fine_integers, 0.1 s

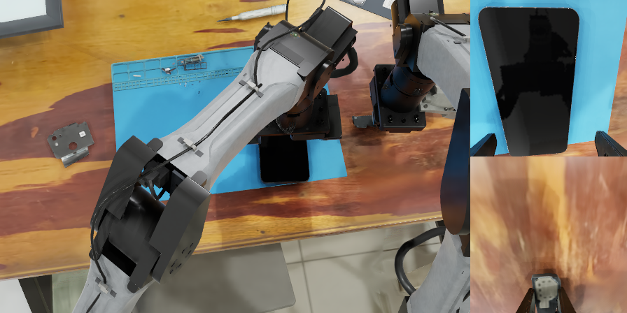R 350 -276 17, 2 5 -100, -99 12 -2, 21. L 334 -121 44, 2 -6 -100, -11 -99 6, 91. Camera 15 -6 838, 35 -3 -94, -14 -99 -2
34958,-27574,1695,-20505,23151,280,2058,33409,-12149,4412,30737,-1631,305,9107

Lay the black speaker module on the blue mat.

34259,-28473,1012,-20522,23784,277,944,34188,-11828,3691,31004,-1664,572,9219
